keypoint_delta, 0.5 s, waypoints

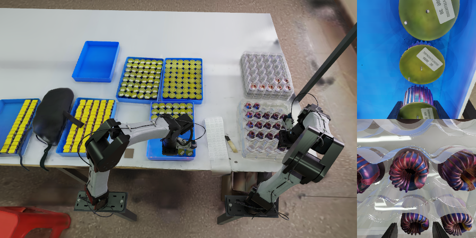R 479 877 374, -1 100 -2, 100 1 -8, 39. L -36 906 363, -2 100 1, 0 1 -100, 33. Camera 913, 0 86 51, 100 0 0

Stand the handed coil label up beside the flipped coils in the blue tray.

R500506500504499500495499500 L503508502499500510499501487
